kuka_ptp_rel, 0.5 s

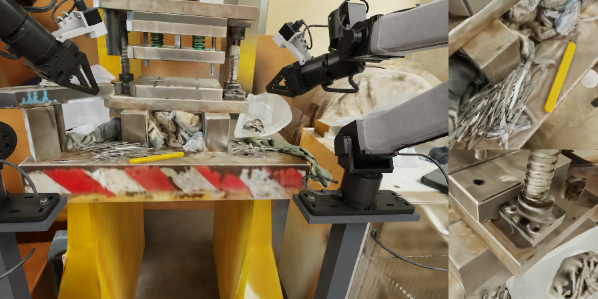R joints 1 35 25 -21 -35 -29, 237 -204 174, 69 59 -41, 69 -70 15, 27. L joints -34 29 38 -53 8 11, 155 188 170, 52 -50 -70, -72 -70 -4, 33. Camera -417 6 274, 92 -14 -37, -13 -99 6

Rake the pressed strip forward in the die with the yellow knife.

R: PTP_REL {A1 3.36, A2 10.15, A3 -4.69, A4 17.64, A5 -8.17, A6 -7.72}
R: GRIP(26.1)
L: PTP_REL {A1 -1.42, A2 -0.74, A3 -14.85, A4 16.67, A5 6.09, A6 6.17}
L: GRIP(26.8)
